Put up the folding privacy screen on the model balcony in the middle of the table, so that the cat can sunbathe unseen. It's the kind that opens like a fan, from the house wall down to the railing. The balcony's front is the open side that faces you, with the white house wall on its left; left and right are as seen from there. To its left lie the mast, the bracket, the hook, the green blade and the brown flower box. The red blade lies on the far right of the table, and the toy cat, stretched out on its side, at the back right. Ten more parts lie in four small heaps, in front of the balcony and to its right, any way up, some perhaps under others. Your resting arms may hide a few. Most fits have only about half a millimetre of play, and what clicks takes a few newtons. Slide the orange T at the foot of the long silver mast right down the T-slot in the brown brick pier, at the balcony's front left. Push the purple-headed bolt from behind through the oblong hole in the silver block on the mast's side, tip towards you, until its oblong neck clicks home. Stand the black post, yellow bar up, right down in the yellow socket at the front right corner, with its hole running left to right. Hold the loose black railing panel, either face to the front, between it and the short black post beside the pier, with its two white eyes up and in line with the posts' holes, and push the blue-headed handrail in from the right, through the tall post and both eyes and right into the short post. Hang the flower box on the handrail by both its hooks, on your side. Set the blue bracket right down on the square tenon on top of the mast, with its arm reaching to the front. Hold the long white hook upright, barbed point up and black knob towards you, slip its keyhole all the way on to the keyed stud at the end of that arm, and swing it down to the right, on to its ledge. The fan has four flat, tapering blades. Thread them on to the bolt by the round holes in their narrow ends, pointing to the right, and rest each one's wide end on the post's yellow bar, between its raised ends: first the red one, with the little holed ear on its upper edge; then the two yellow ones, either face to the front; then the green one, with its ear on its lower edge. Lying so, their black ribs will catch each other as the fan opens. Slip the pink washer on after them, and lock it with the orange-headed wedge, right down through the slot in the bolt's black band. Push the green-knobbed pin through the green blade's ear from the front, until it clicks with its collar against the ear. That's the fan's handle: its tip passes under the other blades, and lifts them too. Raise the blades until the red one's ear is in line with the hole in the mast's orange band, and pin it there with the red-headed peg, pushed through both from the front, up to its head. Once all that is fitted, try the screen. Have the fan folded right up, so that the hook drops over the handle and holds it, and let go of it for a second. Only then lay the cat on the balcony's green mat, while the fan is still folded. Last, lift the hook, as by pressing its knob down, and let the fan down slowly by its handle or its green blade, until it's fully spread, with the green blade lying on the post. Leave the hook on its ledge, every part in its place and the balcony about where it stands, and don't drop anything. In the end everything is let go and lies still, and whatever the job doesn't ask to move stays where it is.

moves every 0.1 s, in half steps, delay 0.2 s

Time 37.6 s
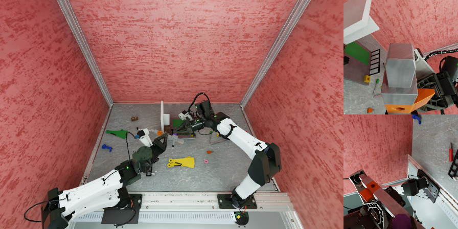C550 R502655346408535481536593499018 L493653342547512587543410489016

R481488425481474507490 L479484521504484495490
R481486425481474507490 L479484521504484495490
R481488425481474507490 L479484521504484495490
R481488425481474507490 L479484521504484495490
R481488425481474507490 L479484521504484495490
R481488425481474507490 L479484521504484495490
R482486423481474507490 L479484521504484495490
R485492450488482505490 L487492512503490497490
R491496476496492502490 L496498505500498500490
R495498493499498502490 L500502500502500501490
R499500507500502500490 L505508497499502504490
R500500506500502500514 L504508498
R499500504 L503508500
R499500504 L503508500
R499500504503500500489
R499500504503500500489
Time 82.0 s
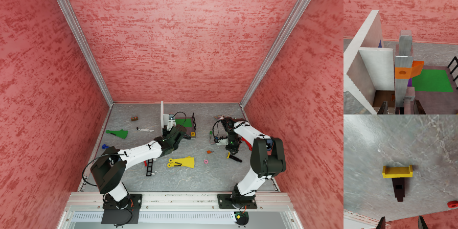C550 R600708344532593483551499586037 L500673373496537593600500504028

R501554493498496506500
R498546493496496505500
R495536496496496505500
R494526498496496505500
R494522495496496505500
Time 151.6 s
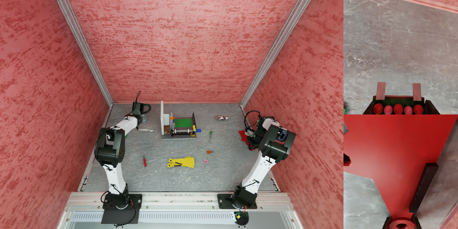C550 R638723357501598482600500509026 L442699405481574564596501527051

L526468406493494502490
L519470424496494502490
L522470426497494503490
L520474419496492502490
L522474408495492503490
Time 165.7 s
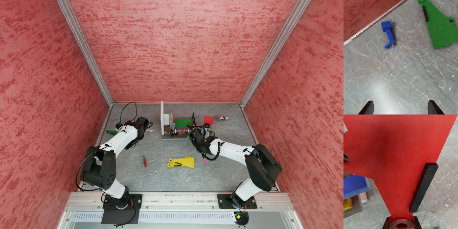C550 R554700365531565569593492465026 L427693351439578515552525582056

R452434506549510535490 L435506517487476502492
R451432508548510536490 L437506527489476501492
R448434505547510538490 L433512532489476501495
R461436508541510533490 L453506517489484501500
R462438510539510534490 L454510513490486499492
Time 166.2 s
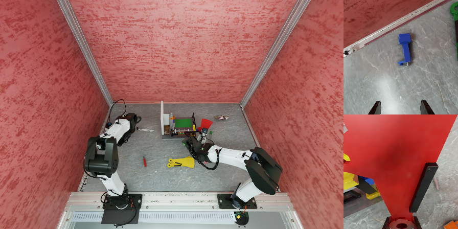C550 R543699361522556580593513466026 L410699356437578494532533589042

R461440508538510536490 L448512513490484499492
R452442503540508540490 L436520519490478499500
R461442506534508535490 L451514510492484501500
R455444506535508542490 L479500500493492502500
R445446502539508547490 L500486494
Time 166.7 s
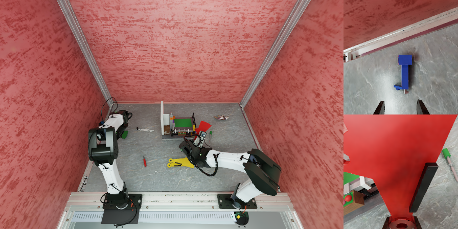C550 R536697359514550586590529468026 L399704360439578483522536591035

R432450499539506555490 L505482497
R426454499538506560490 L505484497
R428456506537506564490 L504484495
R430456508537506567490 L504486495
R431458512536506568490 L502490494
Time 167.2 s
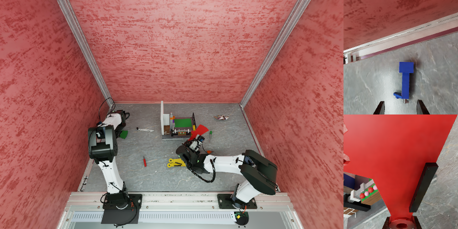C550 R524697357501540592579555475026 L397705361440578481519537591035

R432456515535506570490 L501492496
R436456516533506571490 L500492497
R443454514533504571490 L497494500
R450452509532504573490 L497494500
R455450506532502573490 L496496502
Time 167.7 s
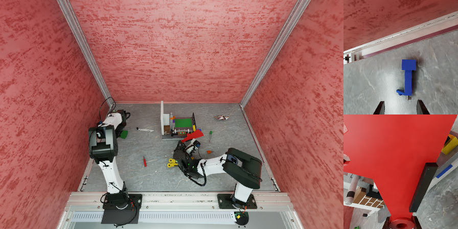C550 R514700358490528595561577483026 L397704360440577480520539590035

R460460500529500565490 L499496502
R466470497524498555490 L499496502
R474472496519498543490
R481458507515500534490
R486448517513502530490
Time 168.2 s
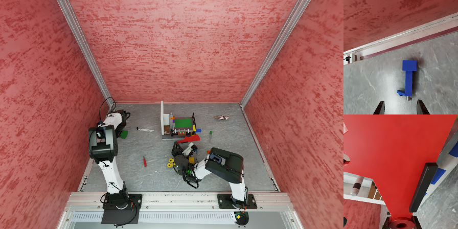C550 R507703358483515597539592493026 L397704360439577480519539590035

R487448521513504525490
R487452524510504522490
R489454528510504519490
R491456529510504516490
R491458529510504516490
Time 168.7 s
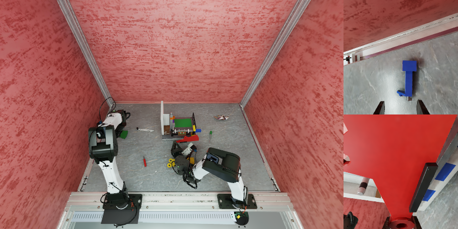C550 R505701359481510598531595496026 L397704360439577480519539590035

R490460523510504516490
R491464519509504514490
R491466513508504512490
R492466512509504514490
R492464512509504514490
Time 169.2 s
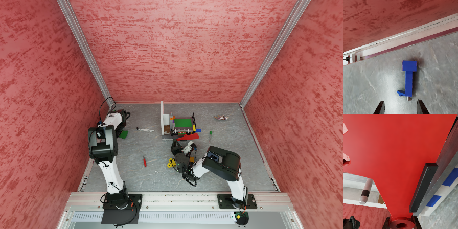C550 R505699361481510598529596496026 L397704360439577480519539590035

R492466512509504514490
R494470510506504511490
R499480507505504507490
R503490503
R504496501
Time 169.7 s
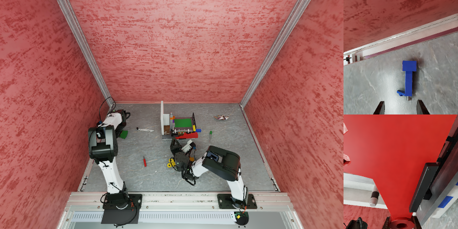C550 R504696363481506598524597499026 L397704360439577480519539590035

R504498501
hold
hold
hold
hold
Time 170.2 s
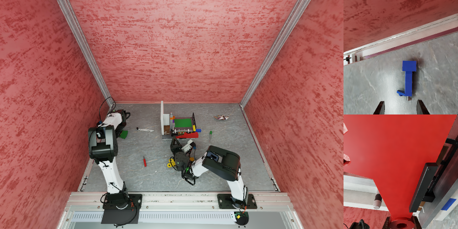C550 R504695363482505598523597499026 L397704360439577480519539590035

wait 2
R500494500
R500488500
R498486499
R497480500
R497472500
R497466500
R497464500
R497466500
R497470500
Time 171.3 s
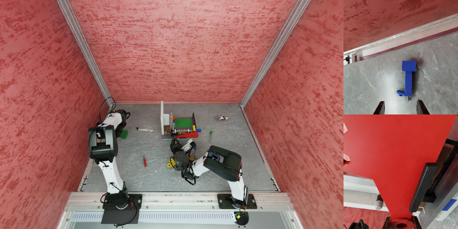C550 R504694363483506598524597499026 L397704360439577480519539590035

R497470500
R497468500
R497468500
R495468503502498501490
R493470505
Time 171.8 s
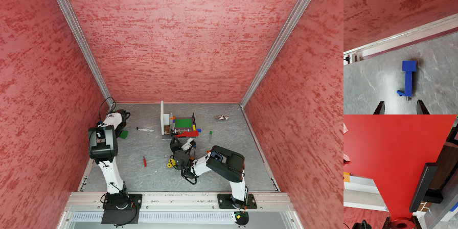C550 R504691363483506598524597499026 L397704360439577480519539590035

R492478509
R489482512500496500490
R489486512
R491490508
R492492501
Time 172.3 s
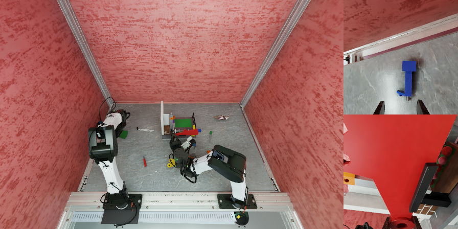C550 R503689365483505598525597499026 L397704360439577480519539590035

R491494498
R491492498
R491492498
R493492499
R496490499
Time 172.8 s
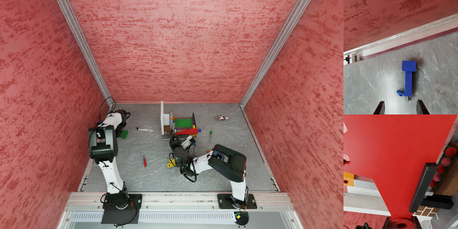C550 R503689366483506598525597499026 L397704360439577480519539590035

R496490499
R498490499
R499492502
hold
hold
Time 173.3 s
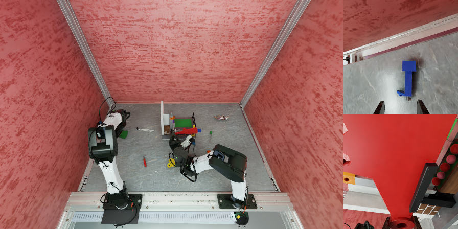C550 R502688366481506598525597499026 L397704360439577480519539590035

R500500503
hold
R502500504
R502502504
R502502504
R500502506
R501502508
R499504510
R499506513
R498506517
R498508517
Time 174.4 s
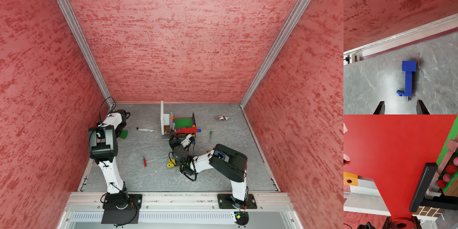C550 R502687367481505598524597500026 L397704360439577480519539590035

R499506520
R499506520
R497506519
R497506521
R497506521
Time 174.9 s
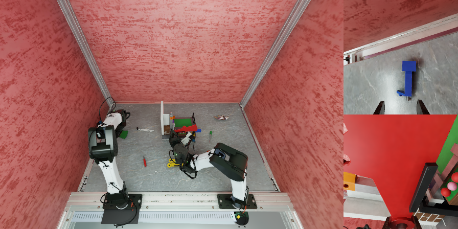C550 R502687370481506598525597499026 L397704360439577480519539590035

R497506521
R497506521
R497506521
R499506520
R497504521
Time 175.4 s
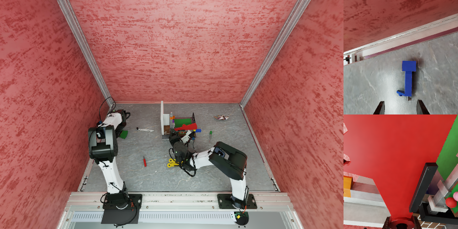C550 R502687373481507598526597498026 L397704360439577480519539590035

R497504521
R497504521
R497504521
R497504521
R497504521
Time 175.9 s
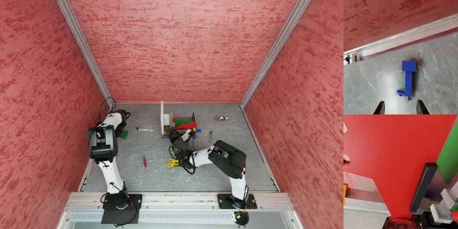C550 R502687376481507598526597498026 L397704360439577480519539590035

R500500500500500500490
R500500500
hold
hold
hold
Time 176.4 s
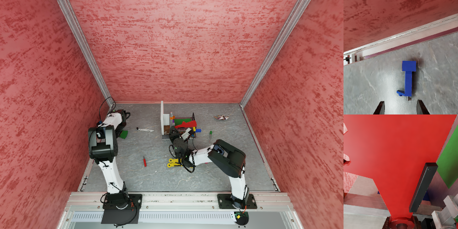C550 R502687377481507598526597498026 L397704360439577480519539590035

R499502504
R499504510497502500490
R499504510
R500502516
R500500516499504502490
R500500516
R498500511
R501500508
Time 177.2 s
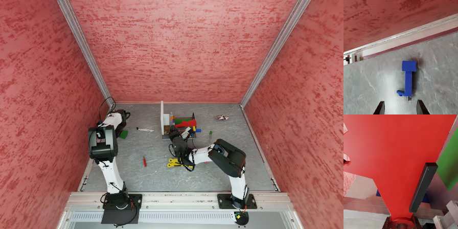C550 R502687379482509598528596496026 L397704360439577480519539590035

R501500508
R500500506
R500500506
R500500506
R500500506
R502500504
hold
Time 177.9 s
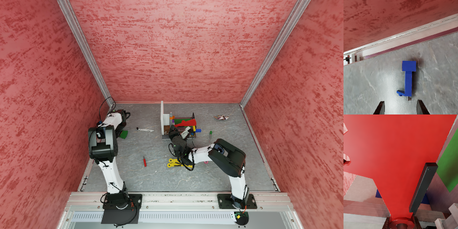C550 R502687380482509598528596496026 L397704360439577480519539590035

R500500500500500500490
hold
R501500498
R501500496
R502500494
R504500493
R504500493
R504500493500502506490 L489528504503500500500
R505500494499502513490 L479556509504502501500
R507500492498502511490 L481554507
R505502494499502510490 L479556500500500500500
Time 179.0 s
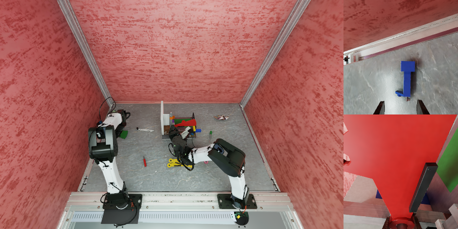C550 R502687380482509598526596496026 L397705360439577481520538591035

R505502494499502510490 L477558493496498499500
R505502494501502508514 L482554487493498499500
R505502494500502506507 L488542489493498499500
R505502494502502504506 L494528495493500499500
R505508491 L494522495
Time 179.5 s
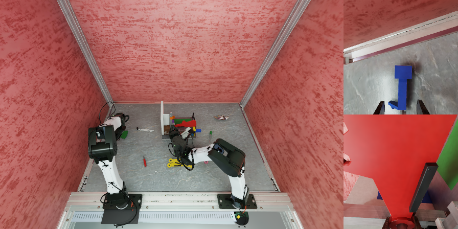C550 R501687380482508598520598495031 L395712360439577483520536591035

R507508492 L495522493493500499500
R504508493 L495522493493498499500
R505508494 L495518493494498500500
R507506495 L495510493
R510506498498504499500 L497502497
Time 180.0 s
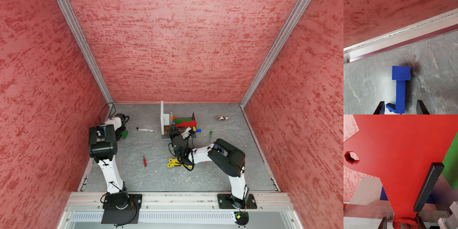C550 R502687380483507598518598496033 L394714360439577482520537591035

R508502478 L497500500
R507500458 L499500502
R509502431495498493500 L496506502
R508494414497496492500 L493514502
R502492409496492483500 L492518501
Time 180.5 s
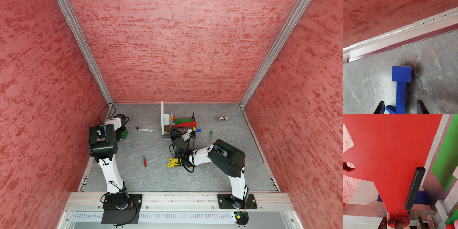C550 R504688377486508599519598495033 L394715359439577481520538590035

R497500412495490472500 L491522498
R485510432493486459500 L493522496
R481520449492484448500 L493520496
R481528464492482440500 L493514499
R481532467490482435500 L496508502
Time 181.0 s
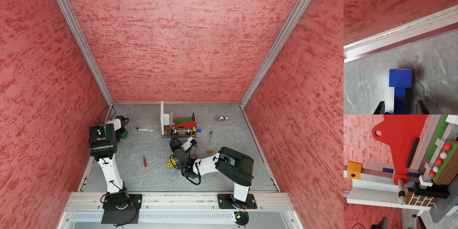C550 R503687360481510598528596495033 L393719359440577480519538590035

R477530472491478434500 L497502503
R473524476491476437500
R475520486491474437500
R477520490490472438500
R478522492490472438500 L500500500499502502485
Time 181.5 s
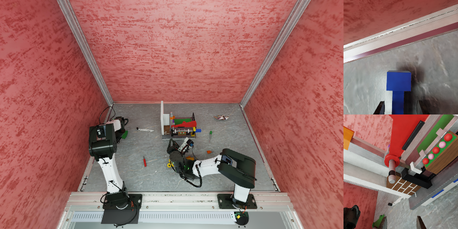C550 R501692356478521595557582495033 L392720359440577481519538591034

R480524493490470438500 L499500502499502502485
R482526493490470438504 L500500500500500500472
R485528492487470438500 L500500500500500500480
R490528496487470438505 L500500500500500500489
R493528496486468440500 L502500501500500500490
